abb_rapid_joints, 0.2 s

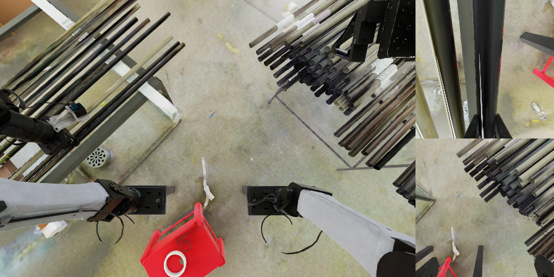R joints -13 77 98 -84 -6 -11, 276 -271 302, 46 1 -89, 0 -100 -1, 95. L joints 48 96 56 -52 0 90, 177 427 20, -3 -3 -100, -67 -74 4, 16. Camera 65 -10 539, 23 1 -97, 0 -100 -1
T_ROB_R: MoveAbsJ [-12.5,77.0,98.1,-84.1,-6.1,-11.0], vmax, fine, tool0;
T_ROB_R: g_MoveTo 94.6;
T_ROB_L: MoveAbsJ [47.8,96.5,55.9,-51.9,0.1,89.8], vmax, fine, tool0;
T_ROB_L: g_MoveTo 16.3;

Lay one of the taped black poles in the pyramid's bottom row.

T_ROB_L: MoveAbsJ [47.3,95.4,56.0,-50.9,0.3,88.7], vmax, fine, tool0;
T_ROB_L: g_MoveTo 0.0;
